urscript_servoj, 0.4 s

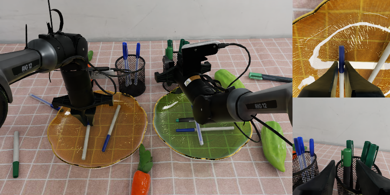R joints 30 129 -76 20 -44 -14, 555 -42 120, 95 27 -13, 27 -96 0, 34. L joints -12 126 -99 -2 67 -14, 424 186 24, -2 0 -100, 2 -100 0, 9. Camera 6 26 517, 71 1 -70, -1 -100 -3
servoj([0.5307, 2.2495, -1.3320, 0.3554, -0.7759, -0.2376]) # right
rq_move(168) # right
servoj([-0.2181, 2.1976, -1.7217, -0.0369, 1.1621, -0.2376]) # left
rq_move(231) # left

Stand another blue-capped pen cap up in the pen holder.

servoj([0.5029, 1.9064, -1.0971, 0.3585, -0.3609, -0.1813]) # right
rq_move(165) # right
servoj([-0.2504, 1.8874, -1.5148, -0.0377, 0.7938, -0.1859]) # left
rq_move(255) # left
